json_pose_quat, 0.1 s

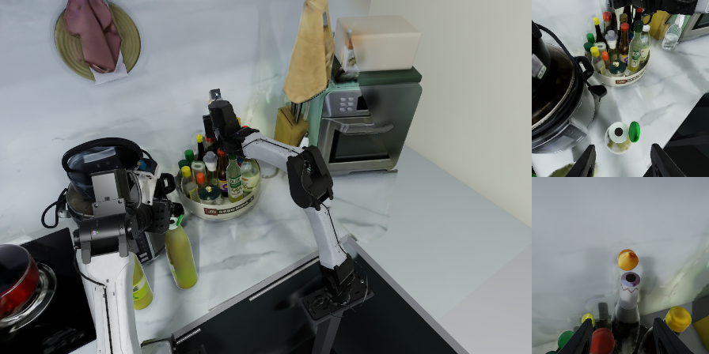R 598 -125 309, 96 -15 -24, -15 -99 1, 53. L 217 143 373, 64 -49 -60, -61 -79 0, 49. Camera -370 167 973, 65 -32 -68, -44 -90 0
{"right": {"position": [0.598, -0.125, 0.309], "rotation": [0.050, 0.786, -0.057, 0.613], "gripper": 0.053}, "left": {"position": [0.217, 0.143, 0.373], "rotation": [0.143, 0.846, -0.287, 0.426], "gripper": 0.049}}

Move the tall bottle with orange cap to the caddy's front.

{"right": {"position": [0.611, -0.132, 0.306], "rotation": [0.063, 0.785, -0.075, 0.612], "gripper": 0.052}, "left": {"position": [0.217, 0.142, 0.373]}}
